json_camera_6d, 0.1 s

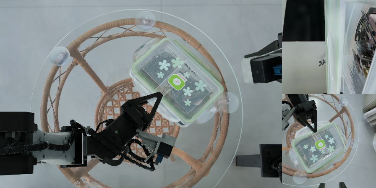R 183 -52 543, -65 3 76, -21 -97 -14, 16. L 38 10 778, 72 -64 28, -6 35 94, 11. Camera 854, -1 -20 -98
{"right": {"position": [0.183, -0.052, 0.543], "rotation": [-0.732, 0.254, -0.632, -0.211, -0.967, -0.144], "gripper": 0.016}, "left": {"position": [0.038, 0.010, 0.778], "rotation": [0.691, 0.690, -0.213, -0.056, 0.345, 0.937], "gripper": 0.011}}

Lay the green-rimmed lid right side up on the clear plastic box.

{"right": {"position": [0.183, -0.053, 0.542], "rotation": [-0.732, 0.254, -0.632, -0.210, -0.967, -0.144], "gripper": 0.015}, "left": {"position": [0.034, 0.019, 0.790], "rotation": [0.706, 0.689, -0.163, -0.086, 0.313, 0.946], "gripper": 0.000}}
